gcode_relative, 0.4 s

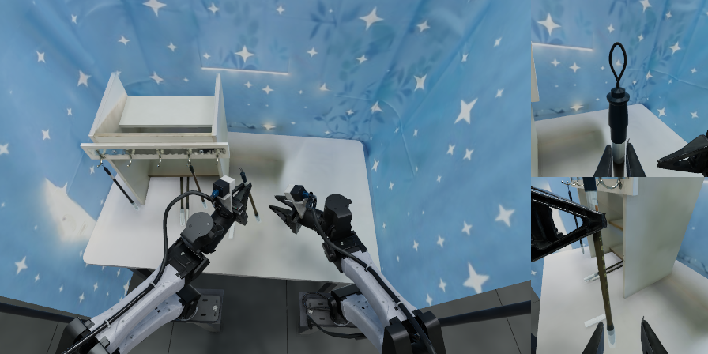R 254 -28 220, 47 86 -18, 87 -48 -1, 29. L 267 57 285, 86 -50 4, -50 -85 15, 10. Camera -117 10 947, 53 0 -85, 3 -100 2

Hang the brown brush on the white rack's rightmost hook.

T1 G91 G1 X-0.3 Y0.1 Z-1.1 A0.1 B0.1 C0.0 S29.8
T2 G91 G1 X-3.5 Y36.8 Z-11.6 A3.4 B-1.2 C14.3 S0.0
